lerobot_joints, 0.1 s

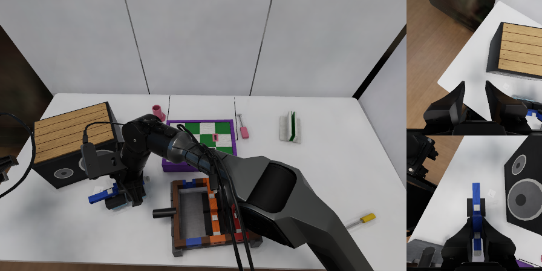R joints 57 139 -125 18 62 -66, 254 197 91, -10 42 -90, 90 42 10, 16. L joints 34 63 -43 0 44 0, 222 451 181, 39 25 -89, 55 -84 1, 43. Camera 3 -16 637, 61 1 -79, 1 -100 0
{"right_j1.pos": 57.0, "right_j2.pos": 139.1, "right_j3.pos": -124.5, "right_j4.pos": 18.4, "right_j5.pos": 61.6, "right_j6.pos": -65.7, "right_grip.pos": 16, "left_j1.pos": 33.8, "left_j2.pos": 63.1, "left_j3.pos": -42.5, "left_j4.pos": -0.2, "left_j5.pos": 44.4, "left_j6.pos": -0.2, "left_grip.pos": 43}

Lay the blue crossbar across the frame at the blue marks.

{"right_j1.pos": 57.9, "right_j2.pos": 134.4, "right_j3.pos": -125.6, "right_j4.pos": 14.7, "right_j5.pos": 64.6, "right_j6.pos": -51.6, "right_grip.pos": 0, "left_j1.pos": 33.8, "left_j2.pos": 63.1, "left_j3.pos": -42.5, "left_j4.pos": -0.2, "left_j5.pos": 44.4, "left_j6.pos": -0.2, "left_grip.pos": 44}
